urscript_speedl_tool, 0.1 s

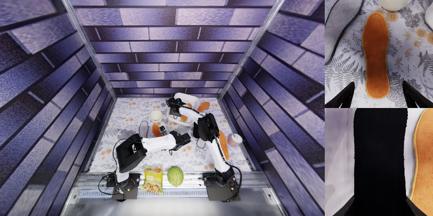R 124 761 566, 10 86 49, 97 2 -25, 62. L 22 730 288, -27 83 49, 87 -2 50, 83. Camera 798, 0 77 64, 100 0 0

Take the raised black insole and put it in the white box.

speedl(in_tool([0.000, 0.000, 0.000, -0.02, -0.01, -0.01]), a=5) # right
rq_move(97) # right
speedl(in_tool([0.003, 0.007, -0.006, 0.02, 0.02, 0.01]), a=5) # left
rq_move(32) # left
